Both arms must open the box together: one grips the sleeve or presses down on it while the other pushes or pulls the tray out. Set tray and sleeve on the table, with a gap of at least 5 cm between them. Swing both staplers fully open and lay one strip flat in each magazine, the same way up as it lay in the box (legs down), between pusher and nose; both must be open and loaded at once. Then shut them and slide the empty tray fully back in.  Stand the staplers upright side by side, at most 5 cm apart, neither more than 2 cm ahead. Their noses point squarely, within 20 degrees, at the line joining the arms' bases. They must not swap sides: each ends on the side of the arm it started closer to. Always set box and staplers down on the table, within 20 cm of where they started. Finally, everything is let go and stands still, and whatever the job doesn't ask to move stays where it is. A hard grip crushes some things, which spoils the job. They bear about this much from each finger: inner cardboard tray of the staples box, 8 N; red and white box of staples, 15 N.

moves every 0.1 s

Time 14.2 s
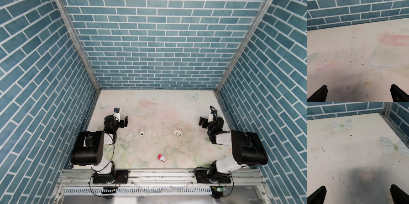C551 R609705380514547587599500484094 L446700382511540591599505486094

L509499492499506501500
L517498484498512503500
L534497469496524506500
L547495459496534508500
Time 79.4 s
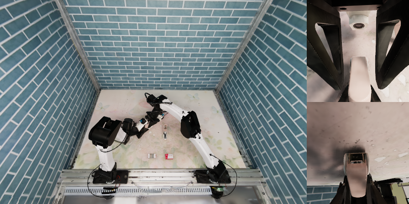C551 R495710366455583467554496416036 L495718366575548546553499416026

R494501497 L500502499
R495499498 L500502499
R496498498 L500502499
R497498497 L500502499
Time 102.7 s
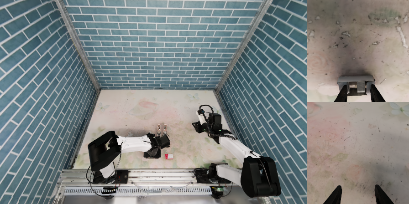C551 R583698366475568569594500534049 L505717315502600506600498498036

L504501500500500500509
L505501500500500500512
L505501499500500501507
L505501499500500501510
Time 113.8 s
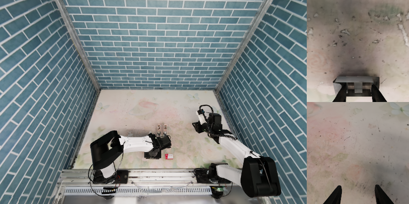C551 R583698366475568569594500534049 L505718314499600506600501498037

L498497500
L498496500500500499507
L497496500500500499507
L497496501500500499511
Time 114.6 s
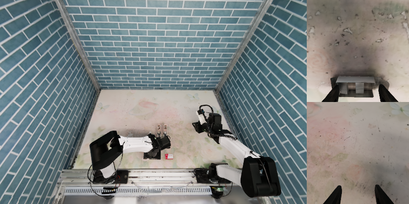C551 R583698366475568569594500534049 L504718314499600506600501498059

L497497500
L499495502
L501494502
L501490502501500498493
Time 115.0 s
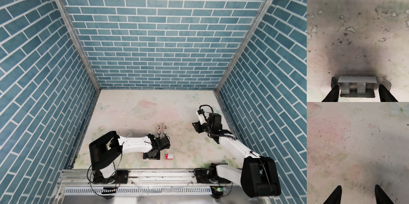C551 R583698366475568569594500534049 L504718314499600506600501497058

L500487501500500499493
L500488501505500500500
L502489501511500500500
L505490502516500500500
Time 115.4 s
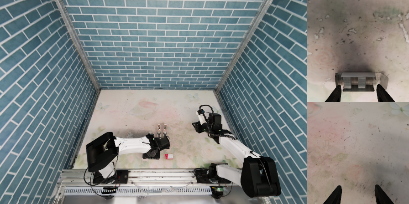C551 R583698366475568569594500534049 L503715314500600509600501496053

L504492501518499500500
L502495503517497499500
L502495506516496499500
L503495507513496498492
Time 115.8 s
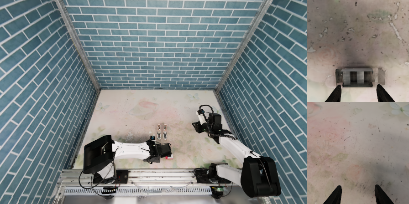C551 R583698366475568569594500534049 L504714313499597524600502494053

L504495506511497498492
L503497505508497498484
L502497504506498499484
L502498504504498499484
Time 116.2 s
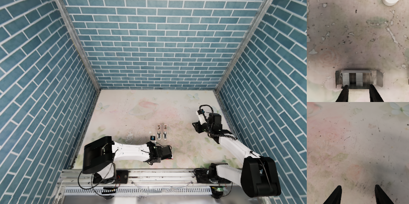C551 R583698366475568569594500534049 L504713314499595531600502496029

L502498503503498499488
L502498502503499499493
L502498501
L502499501
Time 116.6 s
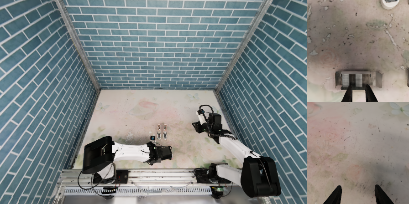C551 R583698366475568569594500534049 L505713314500594533600502497020

hold
hold
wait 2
L500502501
L500504502499502500500
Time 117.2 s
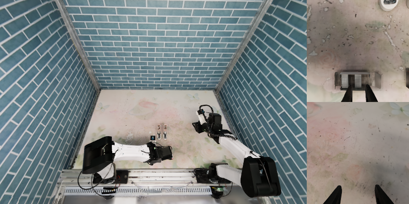C551 R583698366475568569594500534049 L505713314500594534600501497020

L500507502
L500510501
L500509500
L499510500
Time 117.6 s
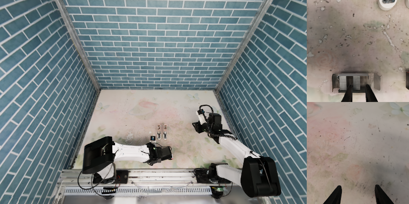C551 R583698366475568569594500534049 L506714315502594534600499496020

L499512500
L498513500
L498513500
L498511500
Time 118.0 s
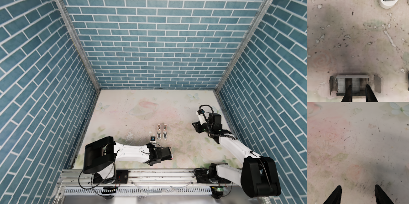C551 R583698366475568569594500534049 L506715315503594534600499496020

L498510500
L498508500
L497508500499501503500
L496507499499501503500
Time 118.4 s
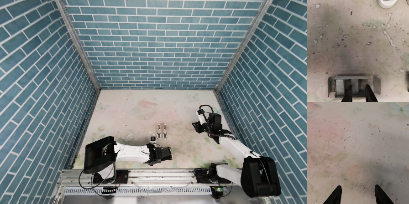C551 R583698366475568569594500534049 L506716315503594535600498496020

L496507499499501503500
L497506500499501502500
L498504500
hold
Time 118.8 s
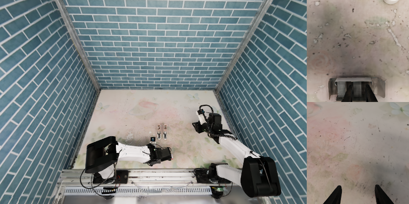C551 R583698366475568569594500534049 L505718315501594534600500495020

hold
hold
hold
L500500499499500500495
L500500499499500500495
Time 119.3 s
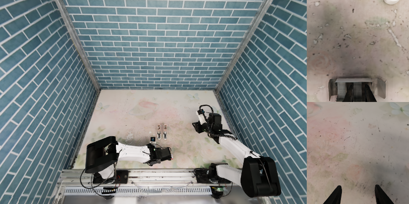C551 R583698366475568569594500534049 L505718315501594534600500495016

L500500499499500500495
L500500499499500500495
L500500499499500500495
L500500499500500500495
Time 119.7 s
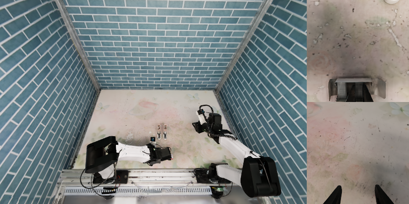C551 R583698366475568569594500534049 L505718315501594534600500495011

L500500499500500500495
L500500500500500500495
L500500500500500500508
L500497499
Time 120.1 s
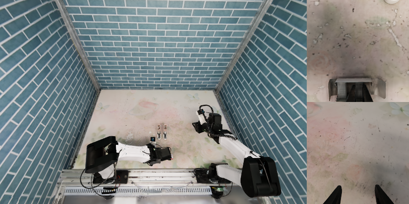C551 R583698366475568569594500534049 L505718315501594534600500495011

L500495499
L500488500
L500481500
L512471511507500498500
